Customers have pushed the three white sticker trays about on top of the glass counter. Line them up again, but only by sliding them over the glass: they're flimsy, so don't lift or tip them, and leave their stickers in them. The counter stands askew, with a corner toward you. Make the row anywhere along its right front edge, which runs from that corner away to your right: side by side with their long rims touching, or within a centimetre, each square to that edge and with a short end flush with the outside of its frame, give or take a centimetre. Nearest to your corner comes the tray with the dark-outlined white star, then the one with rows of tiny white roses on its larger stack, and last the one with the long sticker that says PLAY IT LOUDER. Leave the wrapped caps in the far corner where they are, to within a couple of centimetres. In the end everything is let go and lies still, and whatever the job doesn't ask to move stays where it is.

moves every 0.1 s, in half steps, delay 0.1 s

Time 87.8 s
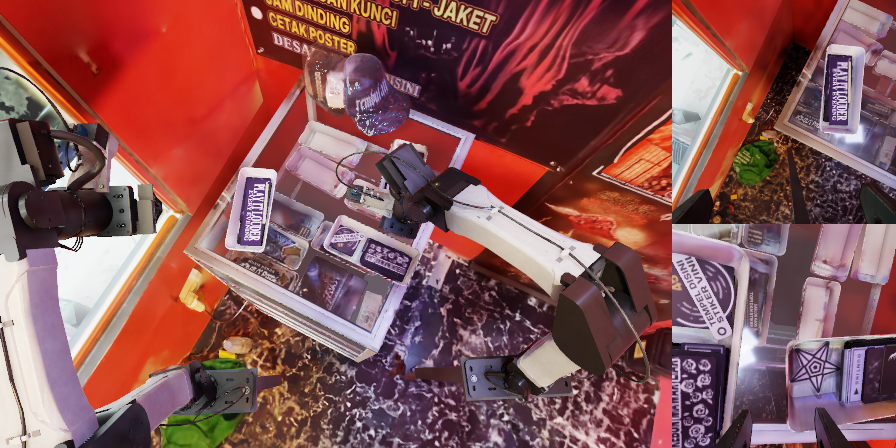C570 R529695324483595527530479593042 L419641308500591542600498503092

R508532505
R506528501
R502522502
R502522502
R502522502
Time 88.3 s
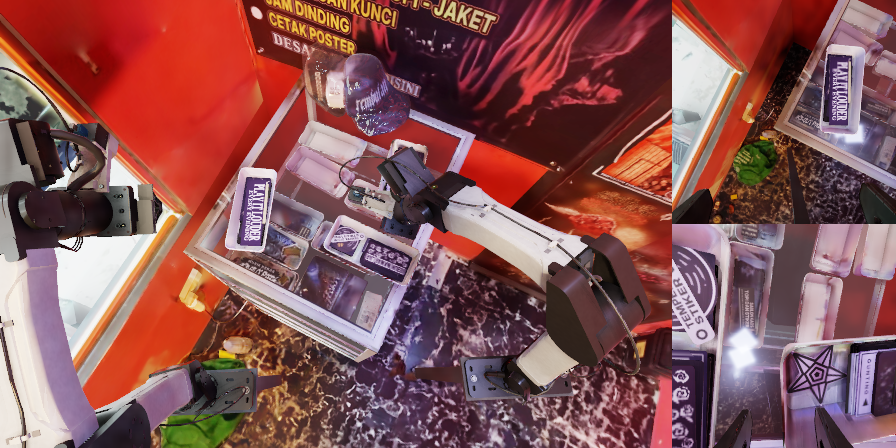C570 R530701326483595527530479593042 L419641308500591542600498503092

R502518502
R502518502
R502518500
R502518500
R502512500
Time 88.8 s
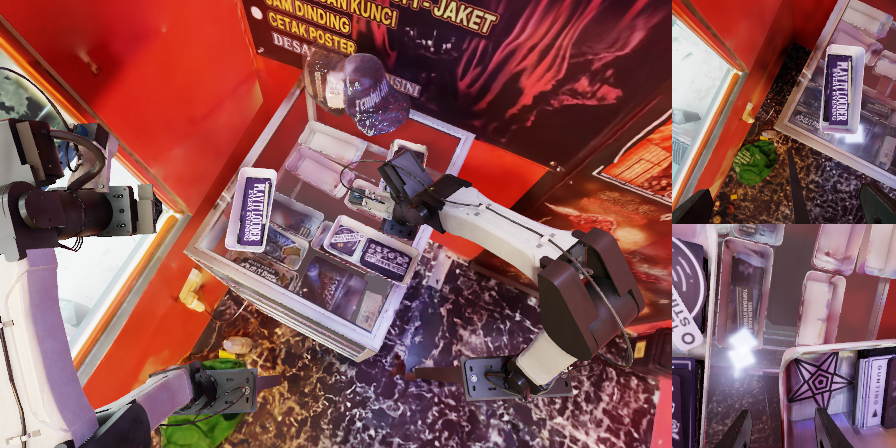C570 R531705326483595527530479593042 L419641308500591542600498503092

R500506500
hold
hold
R500502500500500500460
R498502500500500500460
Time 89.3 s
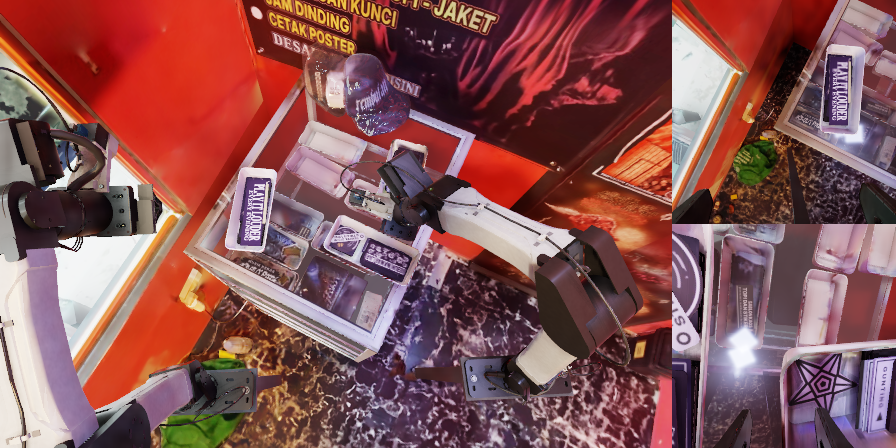C570 R531705326484595526530479593019 L419641308500591542600498503092

R500502500500500500482
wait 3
R482502498
R466502498
R441500508
R414500511
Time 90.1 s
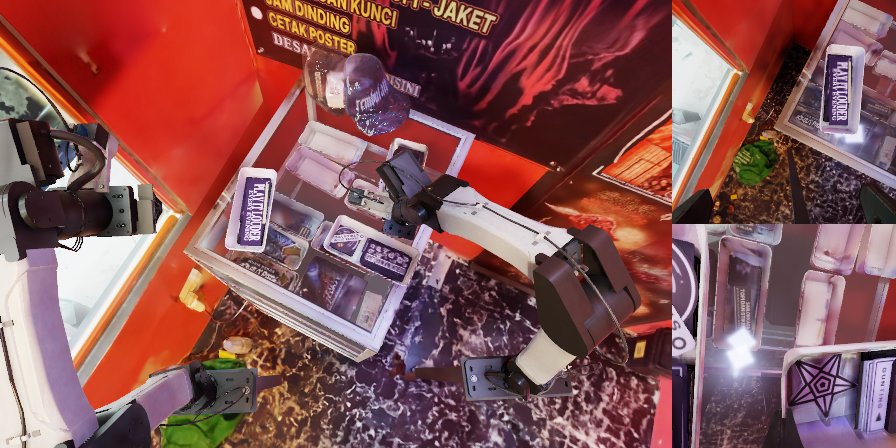C570 R528705328484595528530478593002 L419641308500591542600498503092

R429500506
R427498506
R422498511498506502500
R426498512
R420498511500506502500
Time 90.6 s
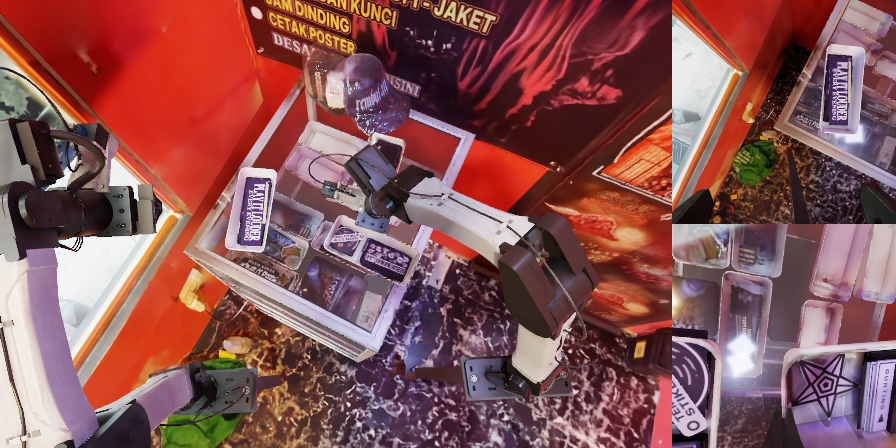C570 R514706332484595528531478593002 L419641308500591542600498503092

R416498515500506502500
R424498512500506502500
R421498507500506502500
R413498504498508502500
R421498503500508502500
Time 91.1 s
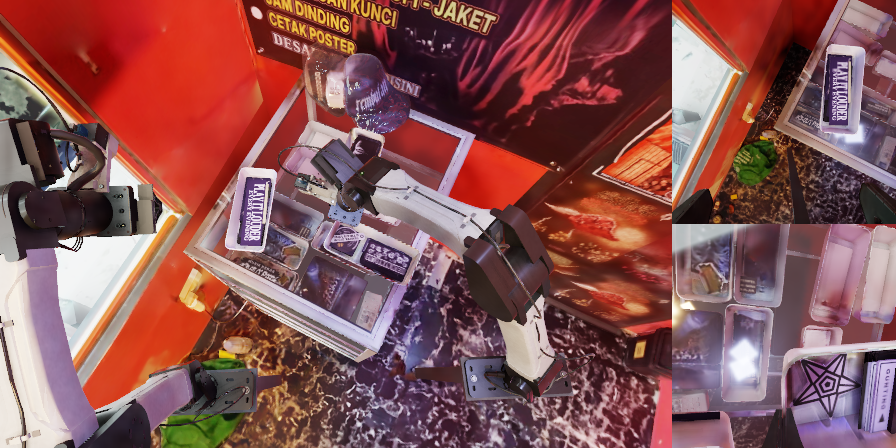C570 R501705336486595528534478591002 L419641308500591542600498503092

R419498483500506502500
R417498467
R427498466
R431498448
R441498433500498502500
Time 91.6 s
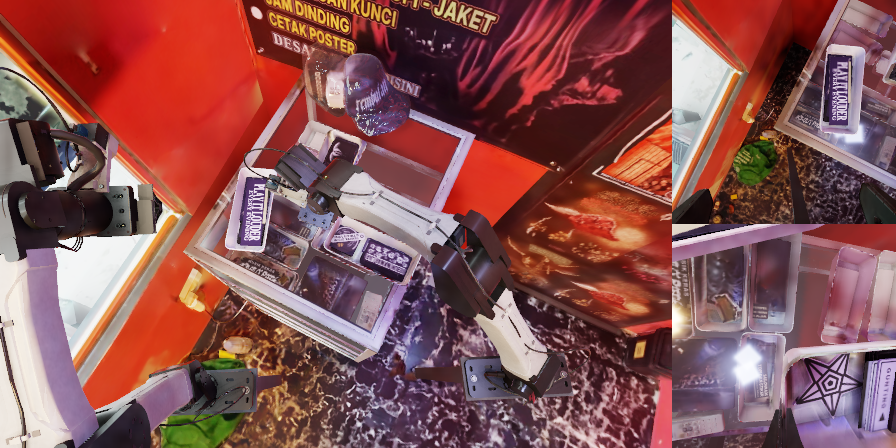C570 R488706332486595529535478591002 L419641308500591542600498503092

R450498440
R456500429498496502500
R463500419498496502500
R472500428
R474500413496496500500
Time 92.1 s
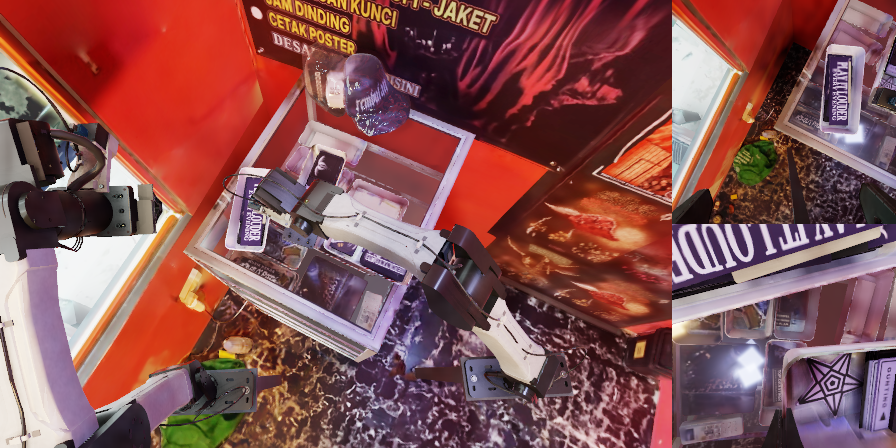C570 R481706321485594529533477592002 L419641308500591542600498503092

R473500400496492500500
R480500411496492500500
R480500405496492500500
R483500401496492500500
R486500412496494500500
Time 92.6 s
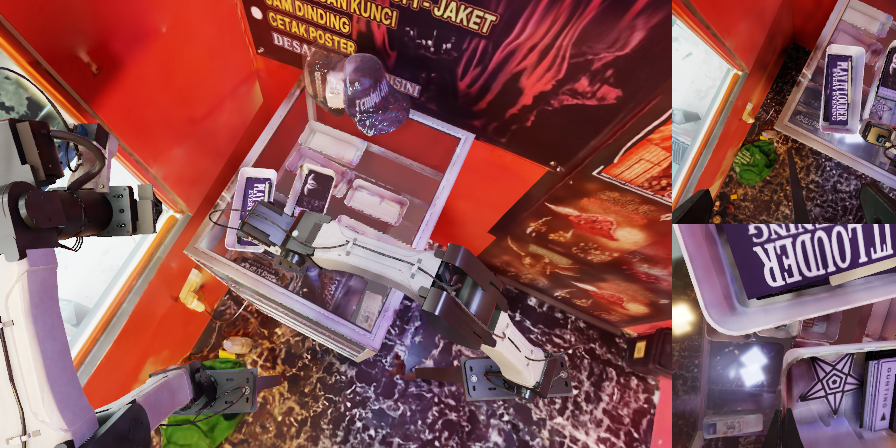C570 R477706307484594529529476593002 L419641308500591542600498503092

R484500406496492500500
R485500402496490502499
R487500414496492502500
R488500406494490499500
R491500400494488499500
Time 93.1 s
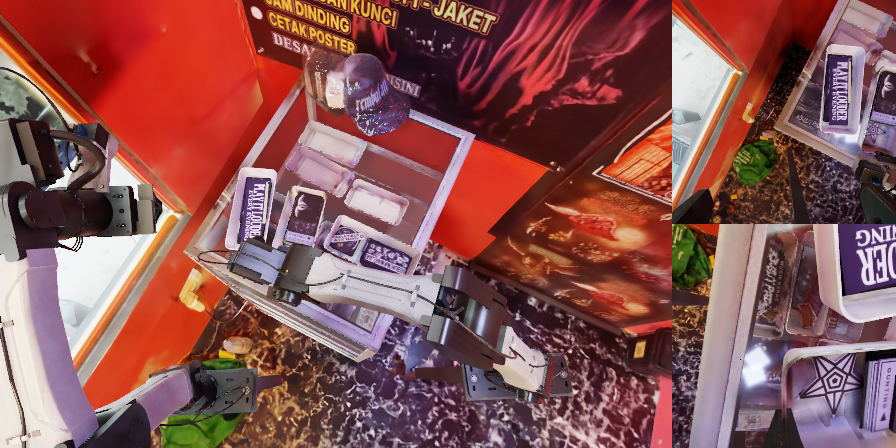C570 R474706294482594528523476594002 L419641308500591542600498503092

R494500411494488499500
R508500408494476499500
R524502412494468499500
R545502424494458497500
R557502438494452495500
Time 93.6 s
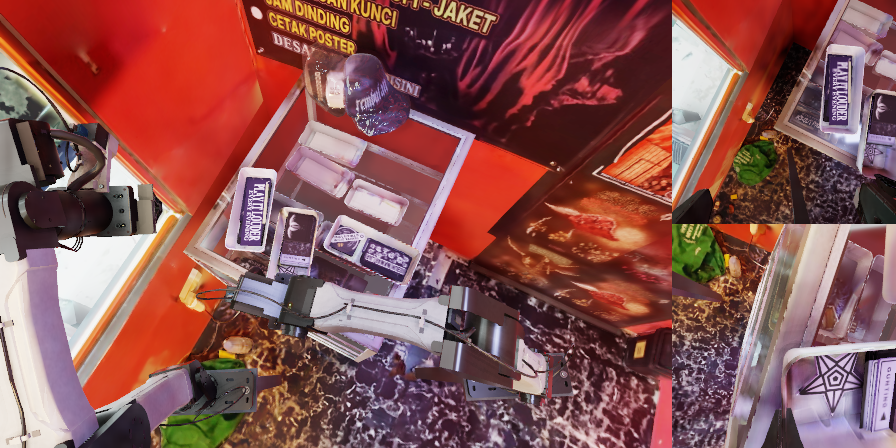C570 R476705280477594525510476597002 L419641308500591542600498503092

R564502453494450495500
R567502461496448496500
R570502470498448496500
R572502472499446494500
R575502478499446494500
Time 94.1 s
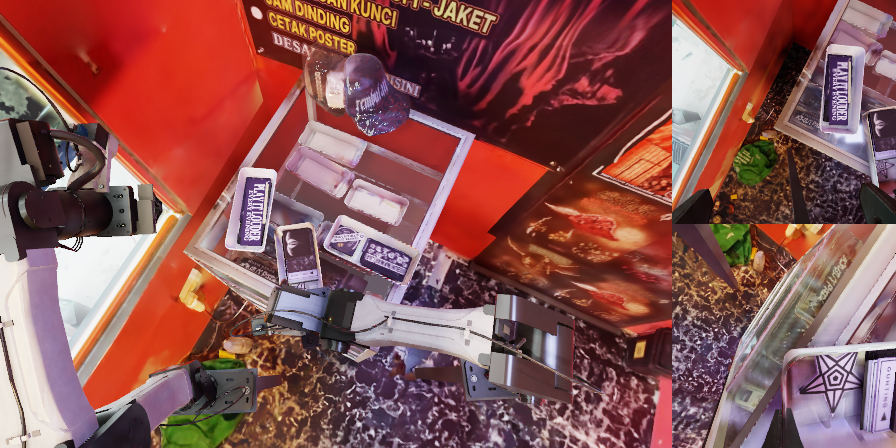C570 R489706274470594516481478596002 L419641308500591542600498503092

R577504480499444494500
R575504480500442496500
R573504480498442496500
R572504482498442496500
R574504486500442496500
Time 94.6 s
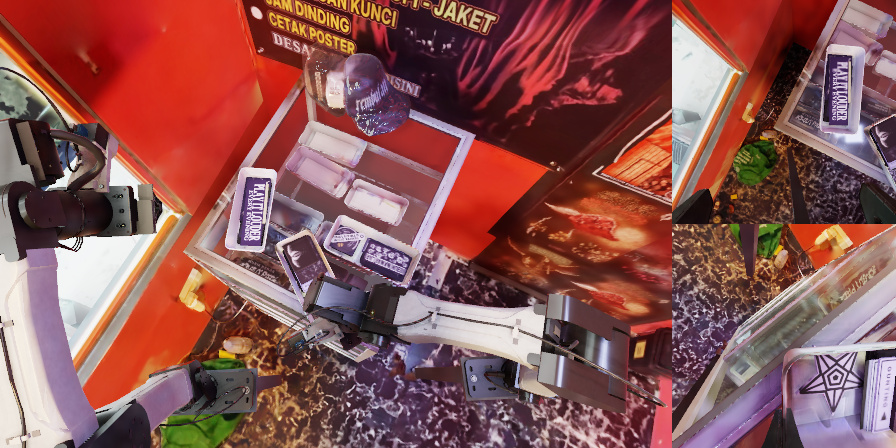C570 R501705273468594507455478586002 L419641308500591542600498503092

R580502491500440498500
R585502497500440498500
R590504506500444496500
R584504507502450496500
R572504504502458496500
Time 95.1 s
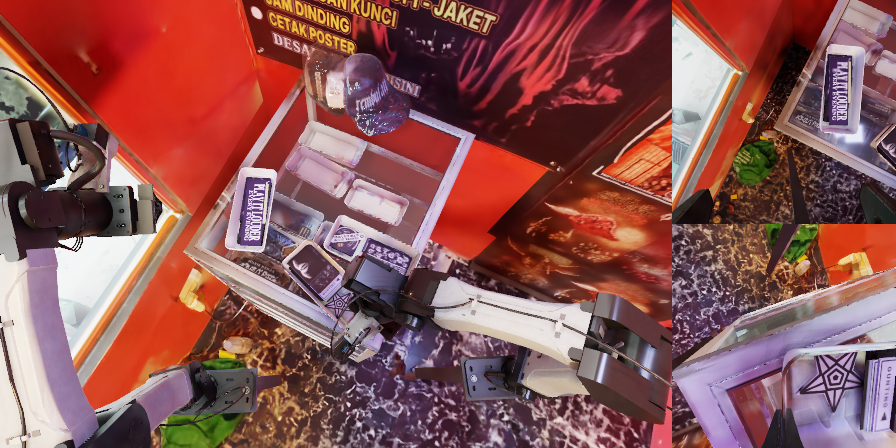C570 R517705276467594495428478566002 L419641308500591542600498503092

R562504503502464498500
R554504504502470498500
R550504504502476496500
R544504503503480494500
R536504502501484494500
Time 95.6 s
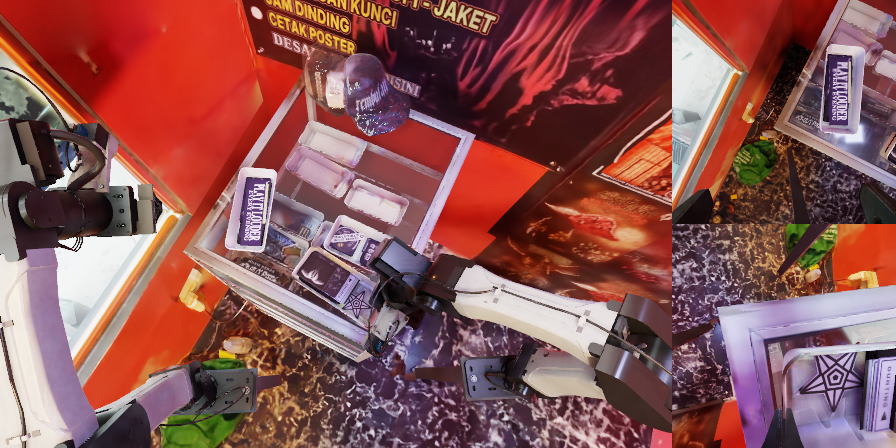C570 R525705278467594490418477553002 L419641308500591542600498503092

R534504502500488496500
R534504502502490496500
R534504502503492494500
R536504504503492494500
R532504504503492494500
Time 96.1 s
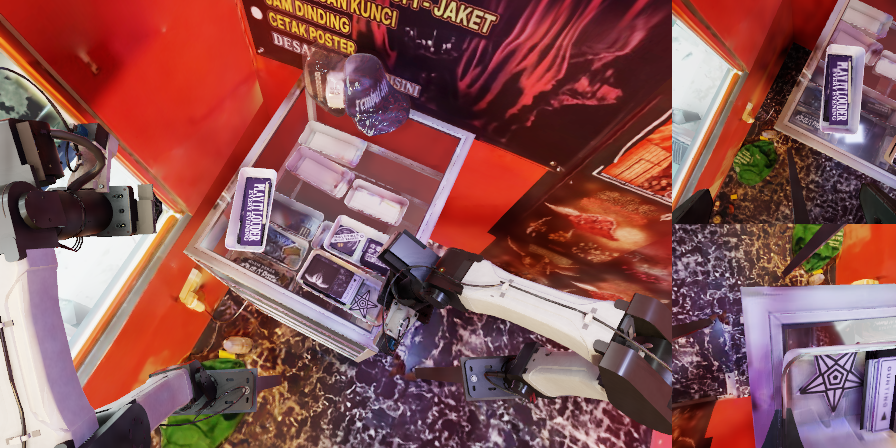C570 R529705279467594488415477547002 L419641308500591542600498503092

R528504501503496494500
R522504498501498494500
R520504498501500492500
R518504498501500492500
R518504498501500492500
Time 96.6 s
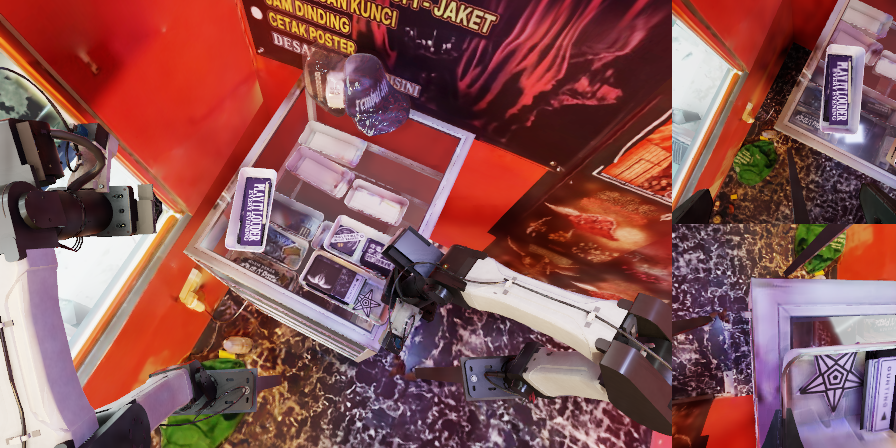C570 R530705280468594487414476545002 L419641308500591542600498503092

R516504498501500494500
R516504498501502494500
R514504498501502494500
R519502496501502494500
R523502494501502494500
R519502496
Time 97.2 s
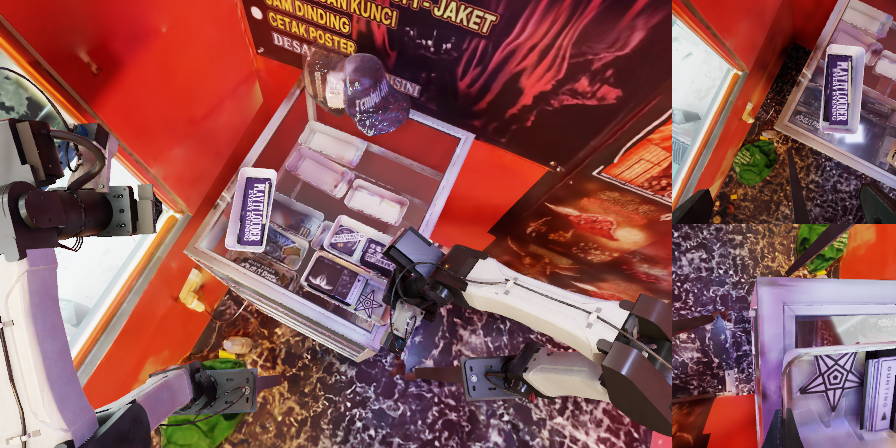C570 R531705279469594487414477545002 L419641308500591542600498503092

R512502497
R510502499
R510502499
R510502499
R510502499
R508502499
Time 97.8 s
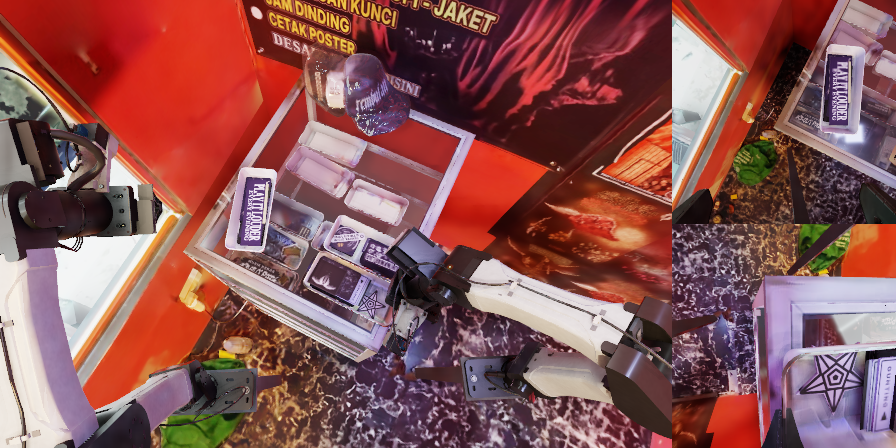C570 R532705279469594487414478546002 L419641308500591542600498503092

R506502501
hold
hold
R502502500502500498540
R502502500502500498540
R494496503502500502525
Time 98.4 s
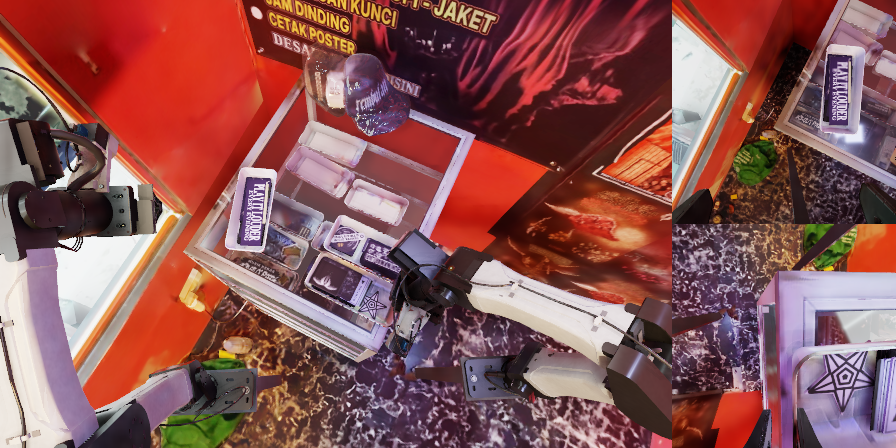C570 R535707278473596487413482546040 L419641308500591542600498503092

R481488504501500508500
R481488504501498508500
R481488504499498508500
R484488502499500508500
R486468502499500506500
R488448503
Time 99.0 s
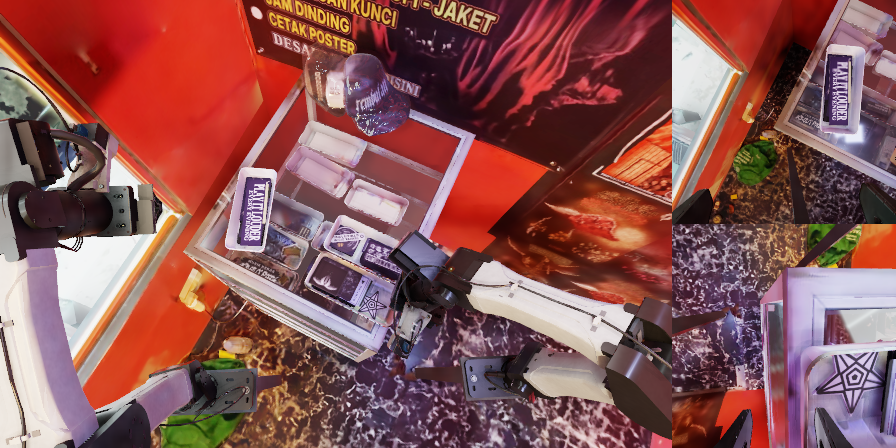C570 R535706278473595487413482546042 L419641308500591542600498503092

R497424508501502506500
R505410513503504506500
R506412515505504509500
R512428521503518508500
R521442525499532506500
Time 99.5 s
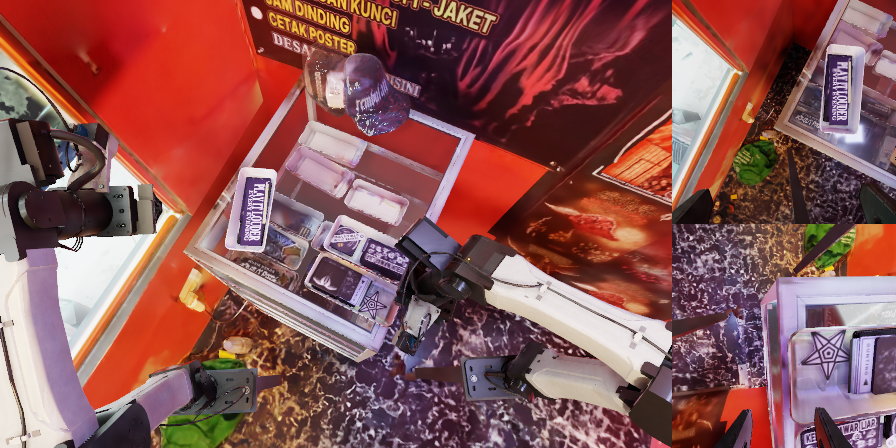C570 R537692279472595487415481549042 L419641308500591542600498503092

R527450525498542504540
R529450527496550504540
R531452528496554504530
R533454528496556504512
R533454528496556504506
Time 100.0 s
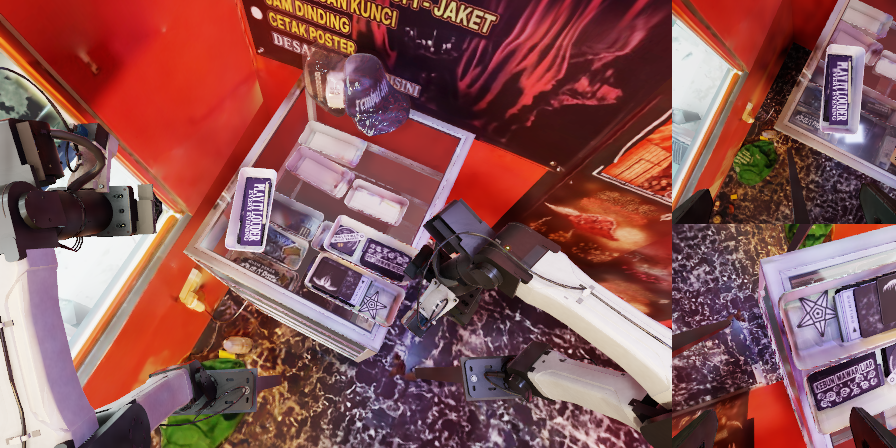C570 R544684283468595494433482572092 L419641308500591542600498503092

R535456528496556504500
R535456530496556504500
R537458528496554504500
R539458530496554504500
R539458528496554504500
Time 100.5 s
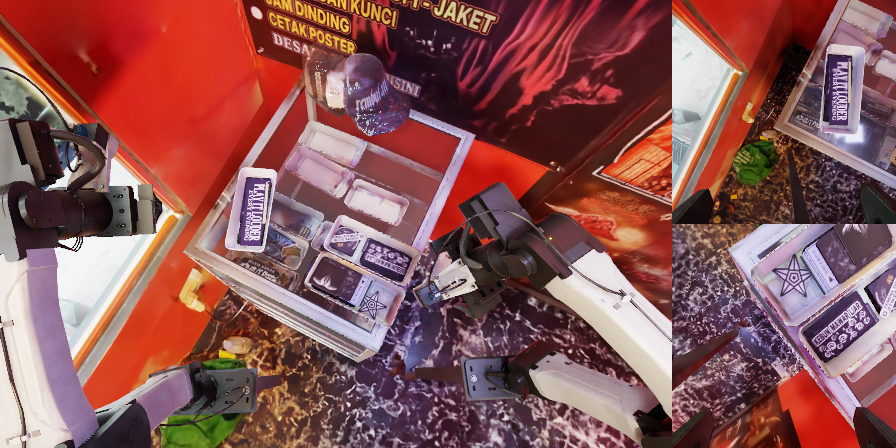C570 R552676287467594501461485591092 L419641308500591542600498503092

R539458528497556506500 L504508500500508500460
R539460528497556506500 L510516499502516502460
R541460529497556506500 L520532498502530504471
R541460529497554506500 L530540497504542504489
R541460529497554506500 L537540494506552505495
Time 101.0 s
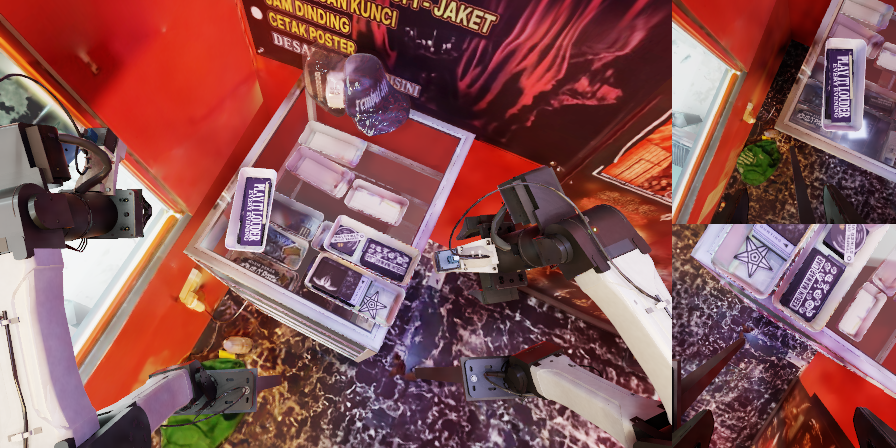C570 R560670292466594510495488599092 L420646309502591541600500494043

R541460529497554506500 L543542493508558505500
R541460527497554508500 L549542493509562505500
R543462527497556508500 L551542494509564505500
R543462527499556508500 L551540494510564503500
R541462527499554508500 L551542494510562503500
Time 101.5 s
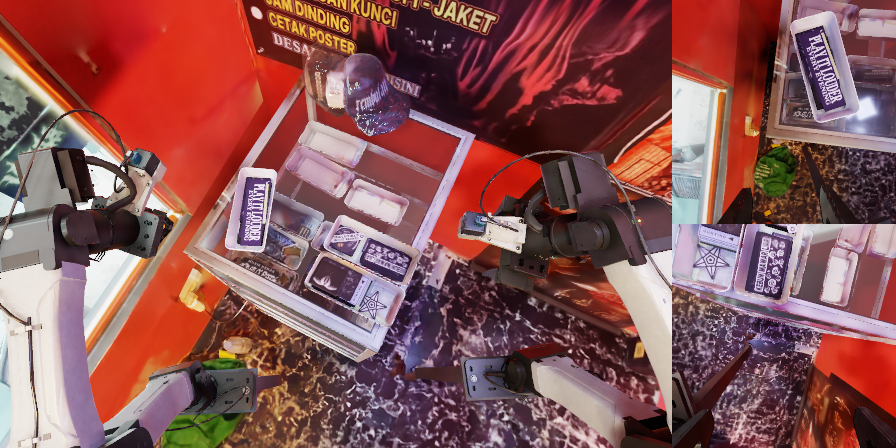C570 R568663298468593520530490595092 L426656308513591540592504462043

R543462527499554508500 L551540494512562501500
R543462527497554508500 L553540494512564501500
R543464527497556508500 L553540494512564499500
R545468527497556506500 L553542494512564499500
R547470527497556506500 L551542494512564499500
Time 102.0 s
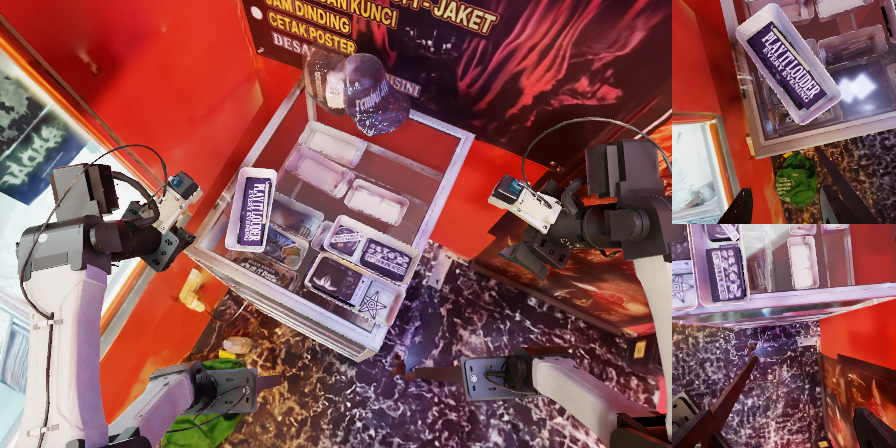C570 R575656303471591530560492580092 L434666308525590537573507432043

R549470528497558506500 L551542494514564498500
R549470528497558506500 L549544493512564497500
R551470528497558506500 L549548493511562495500
R551470528497558506500 L549550495511562495500
R553470528497558506500 L547550495511562493500
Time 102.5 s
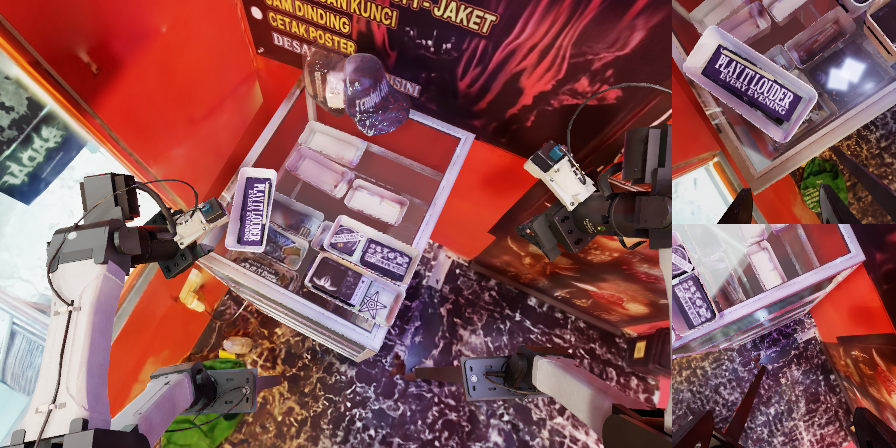C570 R583649308479590539583495556092 L440675308537588531545512412043

R553470526500560504500 L543550497511564493500
R552470524500558504500 L540550498511562491500
R540478517500544502500 L532534498511548491500
R536482516500540502500 L530530497511542491500
R535484514498536502500 L526526499511538491500
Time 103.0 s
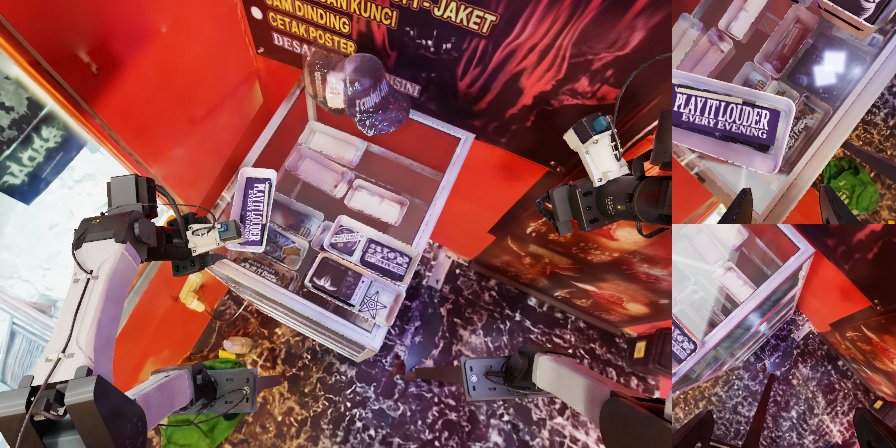C570 R589644313488589545595498530092 L445684308546586521517515403043

R535482514500536502500 L524528499507536491500
R533486512500532500500 L523526496505532491500
R525490507500524500500 L520514498505524492500
R523490509498522498500 L518512498505520492500
R523490509498522498500 L518512500505520492500
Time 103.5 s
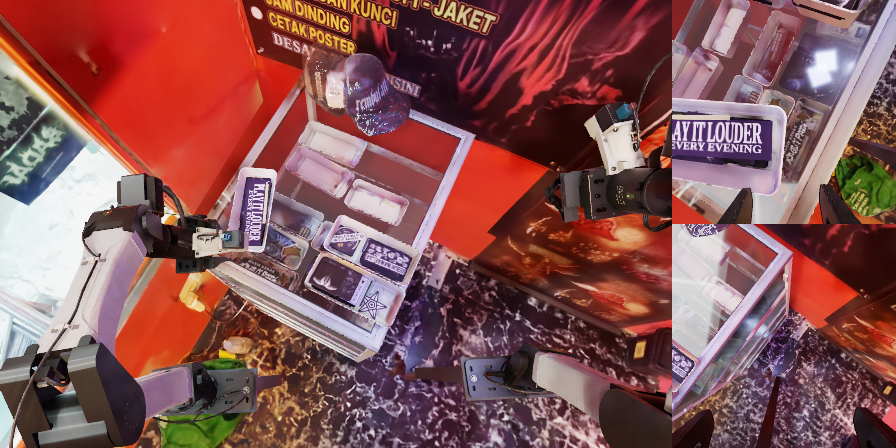C570 R592642315493588546599500516092 L446689308550585515501517401043

R525490509500522498500 L518514500505520492500
R525490509500522498500 L518516502505520491500
R525490509500522498500 L516512502505518491500
R521492506500518498500 L516508500503514492500
R518496502498512498500 L514500500503510492500
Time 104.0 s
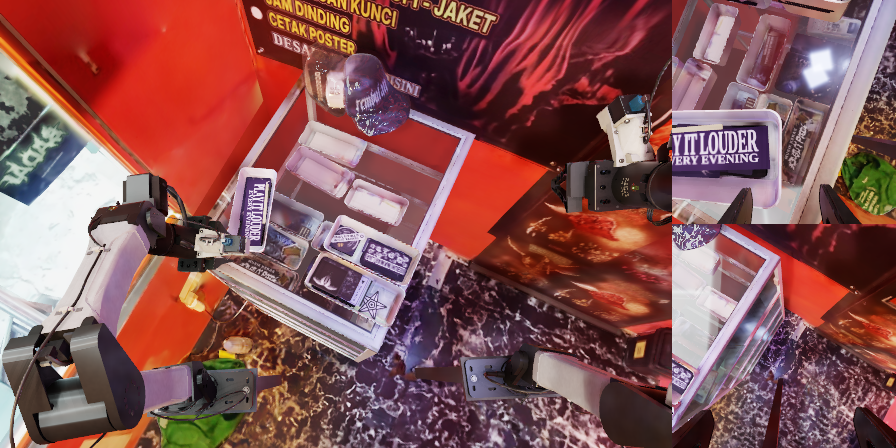C570 R594640317496588547600501507092 L447692308552585511493517402043

R516496502498510498500 L514498500503506492500
R514498502498508498500 L514498500503506492500
R514498502500508498500 L514498500503504492500
R512498501500506496500 L512498499501504494500
R510498501500506496500 L508500499
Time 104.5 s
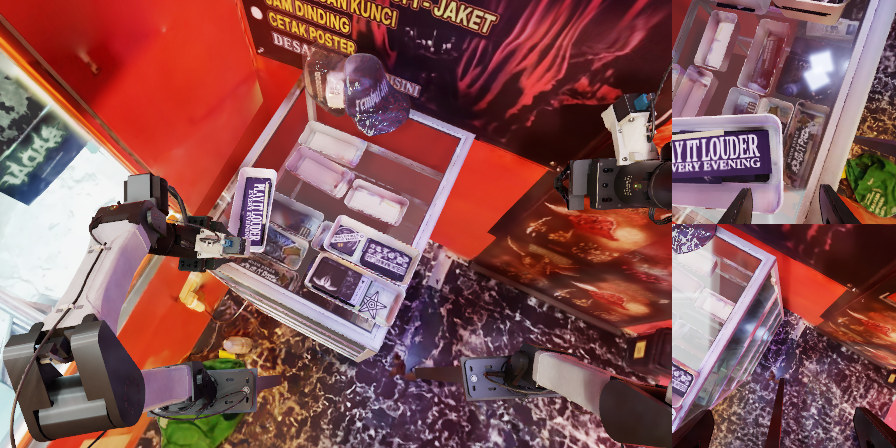C570 R595640317498588547600500504092 L448691309554584512491520402043

R506498503 L504502498
R504500502
hold
hold
hold
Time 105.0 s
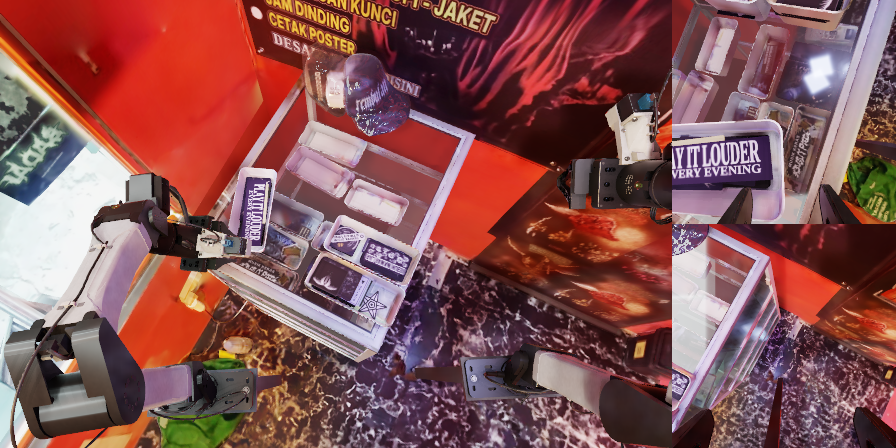C570 R596640317500588547600499502092 L449692309555583511490519402043

L504518504
L507532509
L507534507
L506532503
L502528504
L500528504
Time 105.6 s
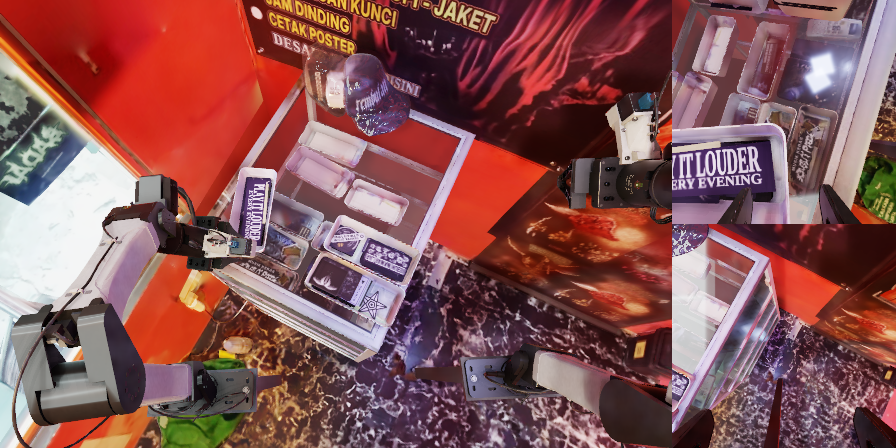C570 R596639317500588547600499502092 L450697311555583511488521403043

L500524502
L500520502
L500518502
L500520502
L500520502
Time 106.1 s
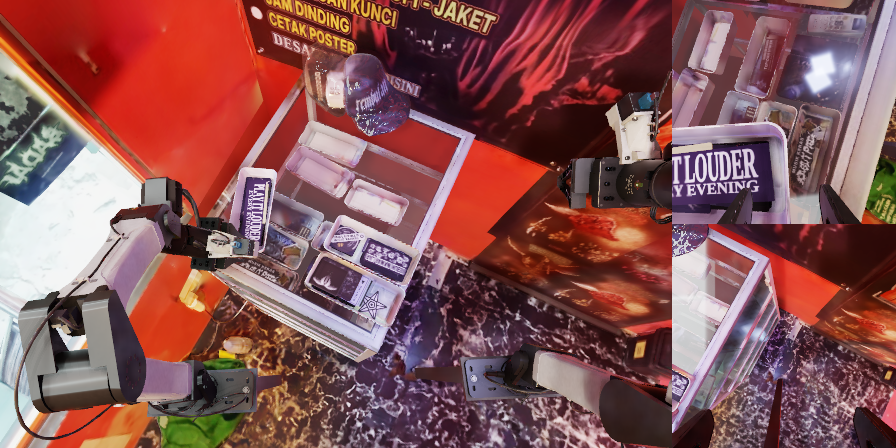C570 R596639317500588547600499502092 L450701311555583511489520403043

L500514500
L498508500
L498504500
L498504500
L498504500
L498504500
L498504500
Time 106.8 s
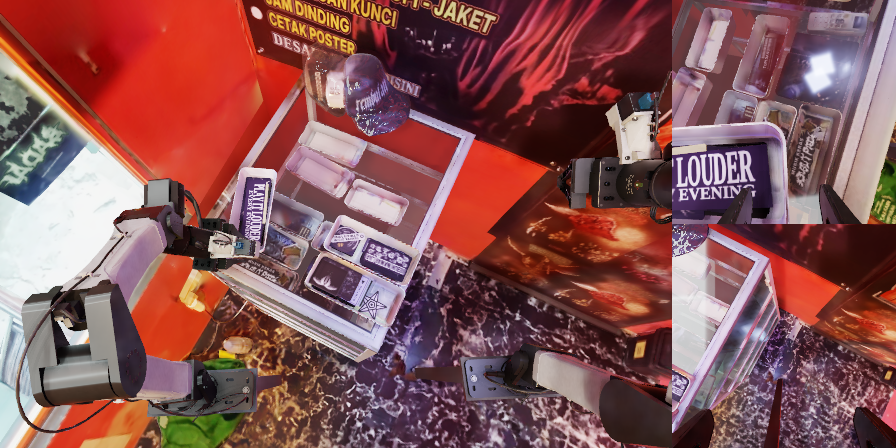C570 R596639317500588547600499502092 L450703311555583511489520403043

hold
hold
hold
hold
L498500500500500500460
